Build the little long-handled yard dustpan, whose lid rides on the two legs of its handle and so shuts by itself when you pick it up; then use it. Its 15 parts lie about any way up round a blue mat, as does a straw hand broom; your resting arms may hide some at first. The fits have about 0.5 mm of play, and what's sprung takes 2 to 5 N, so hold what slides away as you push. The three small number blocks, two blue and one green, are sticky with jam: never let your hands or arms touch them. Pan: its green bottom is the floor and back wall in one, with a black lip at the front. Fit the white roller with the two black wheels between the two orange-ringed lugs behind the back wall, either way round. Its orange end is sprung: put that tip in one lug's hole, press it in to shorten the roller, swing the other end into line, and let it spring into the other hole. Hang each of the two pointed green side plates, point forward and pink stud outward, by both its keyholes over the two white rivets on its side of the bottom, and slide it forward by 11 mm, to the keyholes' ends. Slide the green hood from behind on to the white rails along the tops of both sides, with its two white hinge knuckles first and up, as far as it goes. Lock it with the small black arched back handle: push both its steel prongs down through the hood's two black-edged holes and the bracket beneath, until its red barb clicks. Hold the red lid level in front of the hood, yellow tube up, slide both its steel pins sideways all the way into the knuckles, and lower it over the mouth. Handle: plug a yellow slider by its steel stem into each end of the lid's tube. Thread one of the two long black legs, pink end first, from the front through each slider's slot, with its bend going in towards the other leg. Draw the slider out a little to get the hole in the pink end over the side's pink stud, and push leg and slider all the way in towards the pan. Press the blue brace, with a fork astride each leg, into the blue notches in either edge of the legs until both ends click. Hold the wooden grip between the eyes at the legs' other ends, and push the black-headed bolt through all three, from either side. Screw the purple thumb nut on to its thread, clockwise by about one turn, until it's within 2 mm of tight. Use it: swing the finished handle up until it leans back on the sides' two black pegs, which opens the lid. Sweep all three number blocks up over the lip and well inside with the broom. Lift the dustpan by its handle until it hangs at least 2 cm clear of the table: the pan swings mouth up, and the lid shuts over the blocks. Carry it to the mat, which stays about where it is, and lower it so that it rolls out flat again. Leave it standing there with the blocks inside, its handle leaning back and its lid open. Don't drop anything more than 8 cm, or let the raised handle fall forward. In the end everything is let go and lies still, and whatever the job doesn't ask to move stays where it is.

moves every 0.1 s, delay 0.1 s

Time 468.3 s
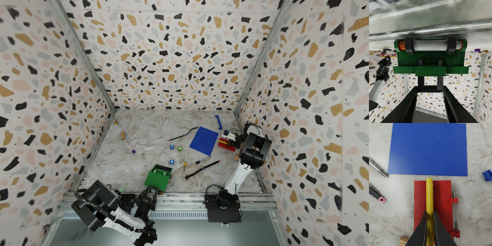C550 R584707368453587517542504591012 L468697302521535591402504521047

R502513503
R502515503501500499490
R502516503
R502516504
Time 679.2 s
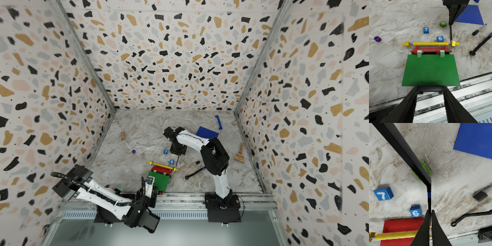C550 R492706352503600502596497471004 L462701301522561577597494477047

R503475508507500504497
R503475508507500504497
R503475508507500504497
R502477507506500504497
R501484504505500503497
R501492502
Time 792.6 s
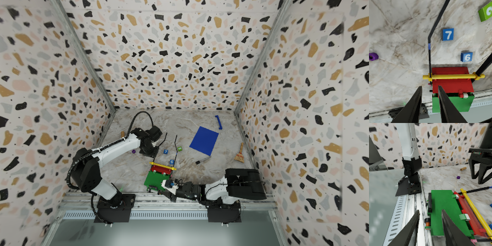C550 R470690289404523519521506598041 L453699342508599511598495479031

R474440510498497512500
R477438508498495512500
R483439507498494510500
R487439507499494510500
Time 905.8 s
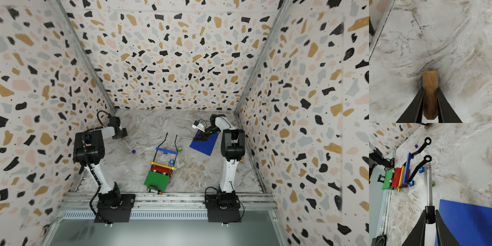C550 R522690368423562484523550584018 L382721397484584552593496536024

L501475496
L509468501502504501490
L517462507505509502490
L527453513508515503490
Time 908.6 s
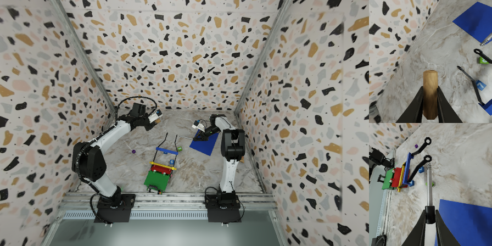C550 R522690368423562484523550584018 L457674398547568556554528421024

L534529467497529508490
L533534465496529508490
L523528471496522505490
L522528468496522505490
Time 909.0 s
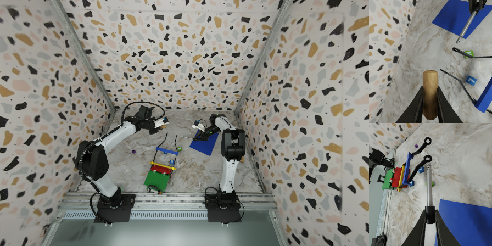C550 R522690368423562484523550584018 L468679391553572544530532410024

L522527467496523505490
L519523470496519504490
L519525468496520504490
L515524469496518503490
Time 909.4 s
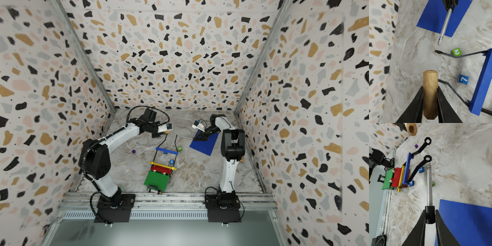C550 R522690368423562484523550584018 L476685384556576532510532406024

L515523470495518503490
L513520473495515502490
L511518475495514501490
L510515476496513501490
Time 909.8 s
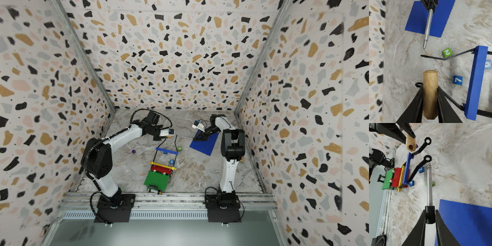C550 R522690368423562484523550584018 L479690379557579524498531405024

L509515476496512501490
L509516476495511501490
L507515478495509501490
L506514478495509500490
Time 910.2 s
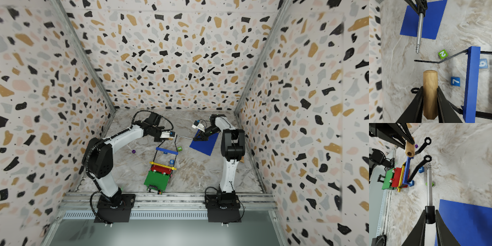C550 R522690368423562484523550584018 L482691377558579520490531406024

L506514478495509500490
L506514477494509500490
L506512480495508500490
L504511481495507500490
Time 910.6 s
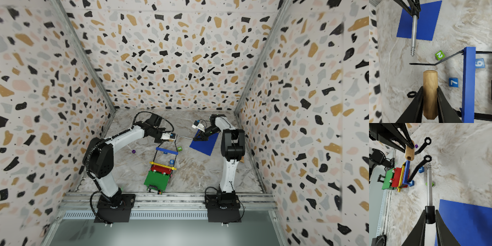C550 R522690368423562484523550584018 L483693375558580517485531406024

L503510483495505500490
L502510484495505500490
L502510484495505500490
L502510484495505500490
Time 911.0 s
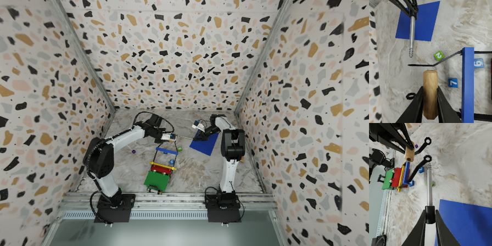C550 R522690368423562484523550584018 L483693374558580516484531406024

L502509484495504500490
L502509484494504500490
L502509484494504499490
L503509484495504499490
L503508485495504499490
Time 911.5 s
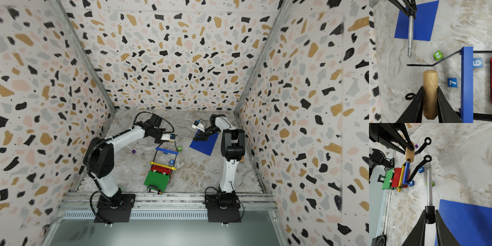C550 R522690368423562484523550584018 L483693374558580515483530406024

L503508485495504499490
L503508485495504499490
L503508485495504499490
L503508485495504499490
L502508485495504499490
L502507487496503500490
L501504491497502500490
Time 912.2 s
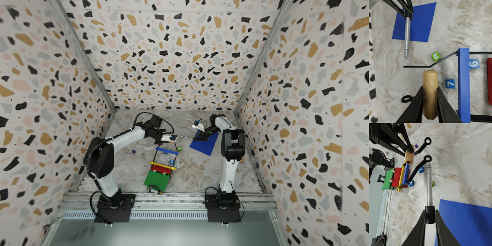C550 R522690368423562484523550584018 L484694372558580513482528406024

L501502494
L501502494
L501502495
L500502495
L500502495
L500502495
L500502495
L500502495
L500502495
L500502496
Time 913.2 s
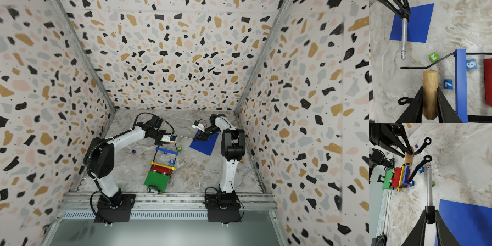C550 R522690368423562484523550584018 L484695370559580511481527406024

L501501498
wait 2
L499501498
L498502497500501498490
L499507499
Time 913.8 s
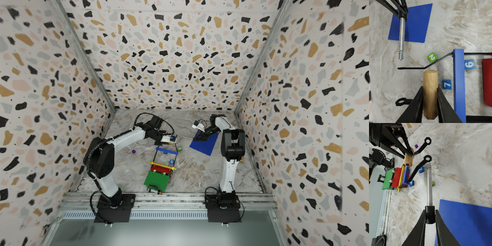C550 R522690368423562484523550584018 L484696369558581509480525405024

L500509503
L503509509503500498490
L503512511503500498490
L503510514503499499490
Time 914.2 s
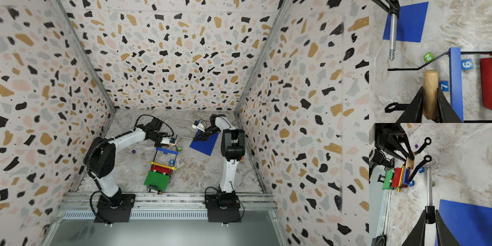C550 R522690368423562484523550584018 L484700368559581507479524405024

L503505516
L504497520503499498490
L505491524503499498490
L506485529504499498490
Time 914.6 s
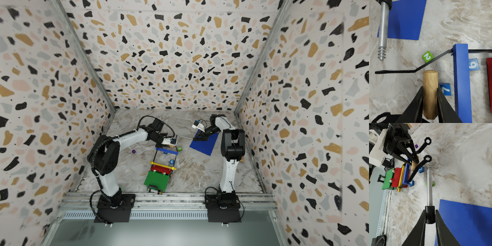C550 R522690368423562484523550584018 L485704370558581506479523405024

L504484528504499498490
L502486524503499499490
L501488522
L501488521503499499490
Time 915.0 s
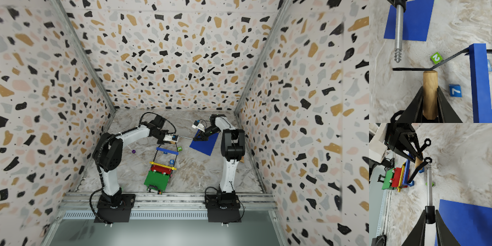C550 R522690368423562484523550584018 L487702375559581507479524405024

L500489517503499498490
L500488518504499498490
L501487520504499498490
L501486522504498498490
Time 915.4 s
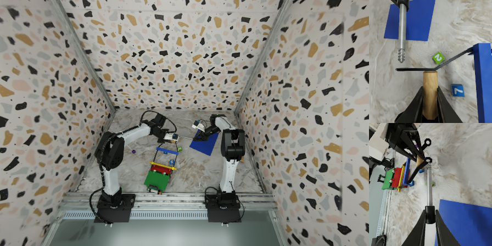C550 R522690368423562484523550584018 L487702377558581506478523405024

L501487521504498498490
L500489517503498498490
L499490514503499498490
L499491512503499499490
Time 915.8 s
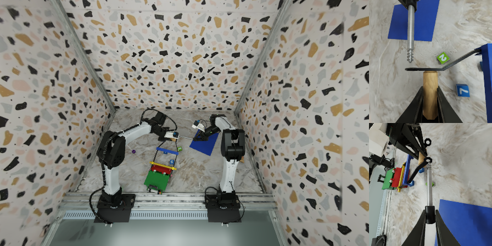C550 R522690368423562484523550584018 L488701380559581507478523405024

L499491511503499499490
L499491511503498499490
L499491511503498499490
L499491511503498499490
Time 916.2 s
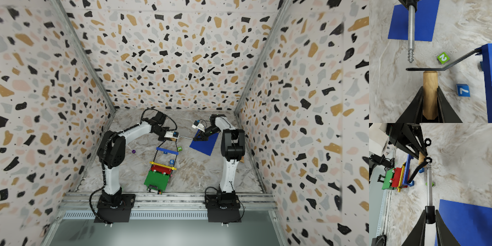C550 R522690368423562484523550584018 L488700380559581506478523405024

L499491511503498499490
L499491511503498499490
L499491511503498499490
L498492511503499499490
L498495508
L498499504
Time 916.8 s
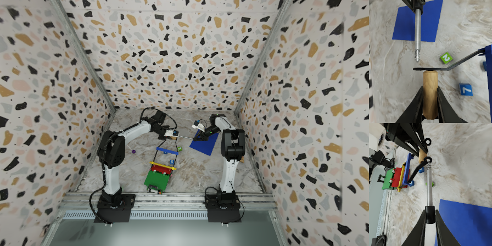C550 R522690368423562484523550584018 L488698382560580509479526406024

L499502501
L499503500
L499502500
L499502501
L499502501
L499502500
L499502500
L499502500
L499502500
L499502501
L500501502
L500501503
L501500505
L501499505501501501490
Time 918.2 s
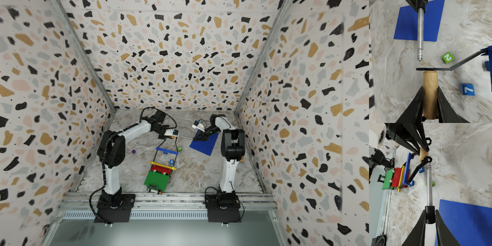C550 R522690368423562484523550584018 L488698383560580509480526406024

L501499505
L500499504
L500499504500501502490
L500500504
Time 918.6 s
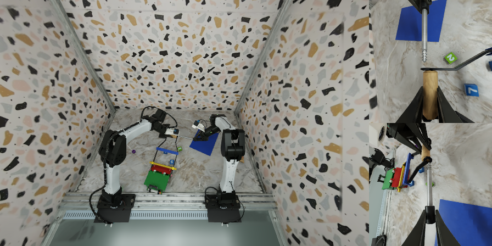C550 R522690368423562484523550584018 L489697385560580509479527406024

L499500504
L499500504500501503490
L499500503
L498500502
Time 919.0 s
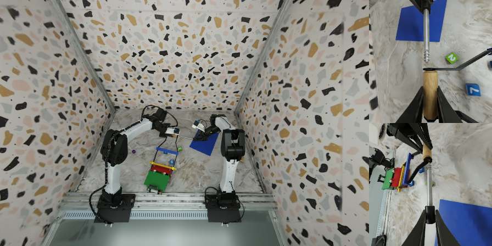C550 R522690368423562484523550584018 L490697386559580508477526406024

L497501500
L497501500
L497501500
L497501500
L498501500
